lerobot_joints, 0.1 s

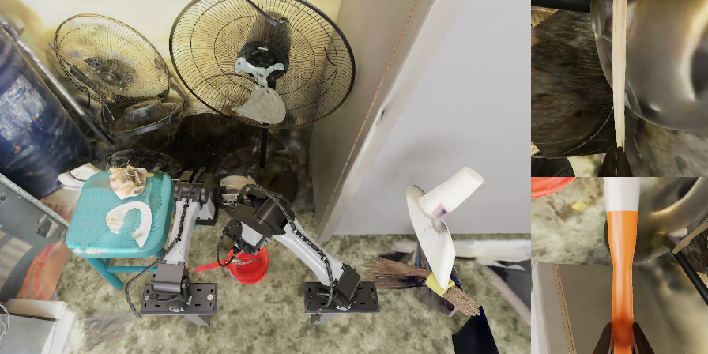R joints 55 150 59 15 42 -76, 295 -5 261, 65 -24 -72, 67 63 39, 16. L joints -5 182 85 64 8 93, 513 163 178, 82 -21 -53, -53 9 -84, 4. Camera -171 0 1386, 52 -2 -85, -1 -100 1
{"right_j1.pos": 55.0, "right_j2.pos": 150.2, "right_j3.pos": 59.1, "right_j4.pos": 15.0, "right_j5.pos": 42.1, "right_j6.pos": -76.0, "right_grip.pos": 17, "left_j1.pos": -4.6, "left_j2.pos": 182.1, "left_j3.pos": 85.3, "left_j4.pos": 64.2, "left_j5.pos": 7.9, "left_j6.pos": 92.7, "left_grip.pos": 4}

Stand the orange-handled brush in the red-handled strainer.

{"right_j1.pos": 60.1, "right_j2.pos": 154.8, "right_j3.pos": 67.6, "right_j4.pos": 6.8, "right_j5.pos": 59.6, "right_j6.pos": -101.4, "right_grip.pos": 10, "left_j1.pos": -4.7, "left_j2.pos": 180.0, "left_j3.pos": 85.0, "left_j4.pos": 65.0, "left_j5.pos": 9.1, "left_j6.pos": 92.5, "left_grip.pos": 0}
